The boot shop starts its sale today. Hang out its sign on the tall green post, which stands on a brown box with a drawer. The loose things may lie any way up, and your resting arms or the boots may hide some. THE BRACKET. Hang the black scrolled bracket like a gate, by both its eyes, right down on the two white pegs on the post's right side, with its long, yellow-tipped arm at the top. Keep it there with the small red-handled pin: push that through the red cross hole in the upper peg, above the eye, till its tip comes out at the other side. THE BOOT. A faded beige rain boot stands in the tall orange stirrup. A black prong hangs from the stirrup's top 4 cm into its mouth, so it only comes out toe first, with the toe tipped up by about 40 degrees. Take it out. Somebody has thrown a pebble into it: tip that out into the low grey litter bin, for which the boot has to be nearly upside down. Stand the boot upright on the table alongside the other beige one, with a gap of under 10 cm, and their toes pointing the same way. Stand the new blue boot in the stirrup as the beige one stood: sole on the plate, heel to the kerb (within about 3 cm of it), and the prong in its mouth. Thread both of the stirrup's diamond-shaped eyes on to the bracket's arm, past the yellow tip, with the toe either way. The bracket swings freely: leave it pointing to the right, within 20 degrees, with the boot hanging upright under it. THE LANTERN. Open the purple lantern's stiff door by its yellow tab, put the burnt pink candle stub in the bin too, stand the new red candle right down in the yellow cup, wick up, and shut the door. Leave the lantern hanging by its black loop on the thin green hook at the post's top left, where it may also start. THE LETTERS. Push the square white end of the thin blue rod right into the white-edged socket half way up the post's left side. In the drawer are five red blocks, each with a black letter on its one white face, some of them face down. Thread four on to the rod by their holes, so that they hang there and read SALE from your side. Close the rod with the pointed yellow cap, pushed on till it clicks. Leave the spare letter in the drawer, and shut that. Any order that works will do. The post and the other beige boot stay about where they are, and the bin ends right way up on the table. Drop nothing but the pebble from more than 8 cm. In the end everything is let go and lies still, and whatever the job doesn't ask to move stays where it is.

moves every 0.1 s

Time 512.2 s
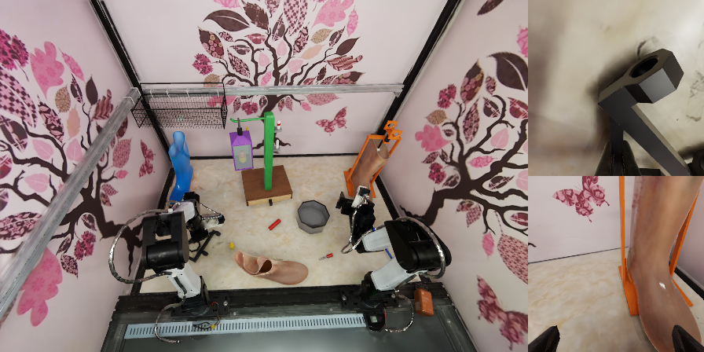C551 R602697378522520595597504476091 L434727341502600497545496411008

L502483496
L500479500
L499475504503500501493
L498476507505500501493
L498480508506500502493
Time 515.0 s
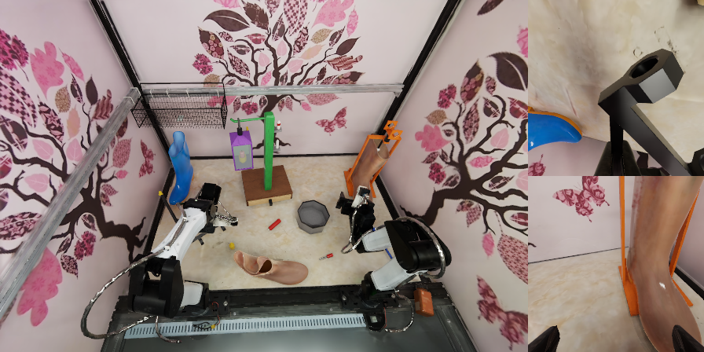C551 R602697378522520595597504476091 L445699347476592532489531405008

L524453512525523529493
L529448516529519528493
L541444519533515522493
L549441520535512516493
R497504503497500501500 L550447519532508509493
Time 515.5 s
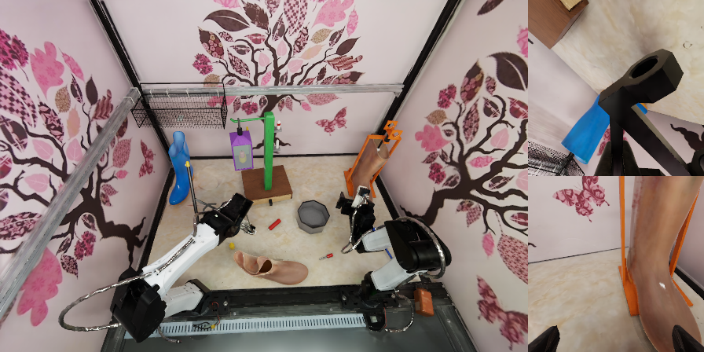C551 R602697378522520595597504476091 L465681350472567569450551430008

R494507505495500502500 L548450518529505503493
R483506513492498503493 L536463516522502500493
R474503520490498504493 L527474513516500499493
R460495525488496505486 L519481511512498499493
R452489525485495505490 L517483511511498498493
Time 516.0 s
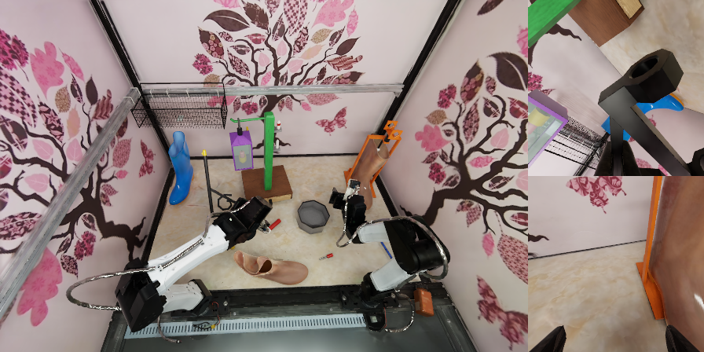C551 R590695386515528595598506483078 L478671353477552582443561445008

R445479517483494505485 L517485510511499498493
R444474509481494505490 L516486509510499498493
R444467500480495504483 L516486509510499498493
R446464495480496504488 L517487509509499498493
R446463491481498503482 L516487509509499498493
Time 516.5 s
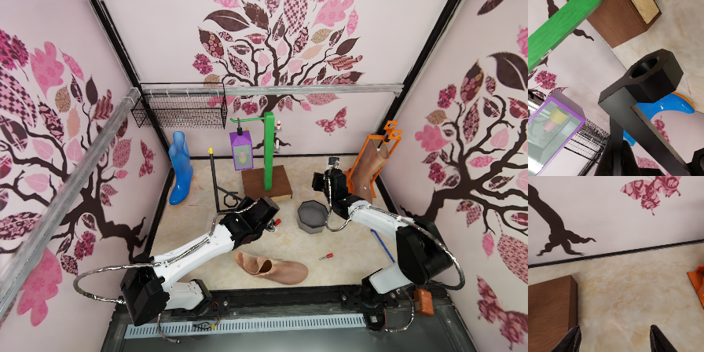C551 R563675393499541591599513495051 L484669354479548585442564450008

R446464488483498502488 L516487509509499499493
R447470478483498500484 L516487509509499499493
R448479470482497497490 L517488509509499500493
R455482456482496495489 L519487509510499500493
R462479447483496494493 L521486510510499501493
